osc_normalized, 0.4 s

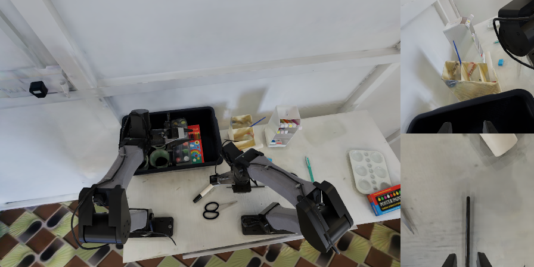R 148 -128 44, -1 -2 -100, 100 1 -1, 20. L 287 56 214, 17 -96 -21, -92 -8 -39, 29. Camera -89 15 900, 49 0 -87, -2 -100 -2

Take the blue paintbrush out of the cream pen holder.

[0.390, -0.165, 0.332, -0.192, -0.280, 0.233, 0.56, 0.000, 0.000, 0.000, 0.000, 0.000, 0.000, 0.36]
